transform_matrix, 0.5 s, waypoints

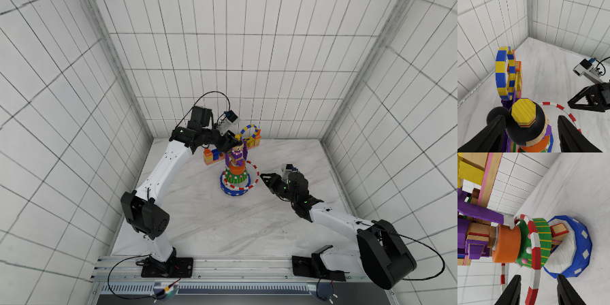R 336 -105 166, 72 59 -36, -3 -50 -87, 35. L 397 36 361, 40 -77 -49, -88 -47 1, 49. Camera -129 61 893, 65 0 -76, 0 -100 0
right matrix: 0.688 -0.027 0.725 0.336 -0.639 -0.496 0.588 -0.105 0.343 -0.868 -0.358 0.166; gripper: 0.035
left matrix: 0.236 -0.884 0.403 0.397 -0.431 -0.467 -0.772 0.036 0.871 0.008 -0.491 0.361; gripper: 0.049

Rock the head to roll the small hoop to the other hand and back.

right matrix: 0.688 -0.027 0.725 0.336 -0.639 -0.495 0.588 -0.105 0.343 -0.868 -0.358 0.166; gripper: 0.034
left matrix: 0.253 -0.875 0.413 0.410 -0.438 -0.484 -0.758 0.024 0.863 0.011 -0.505 0.346
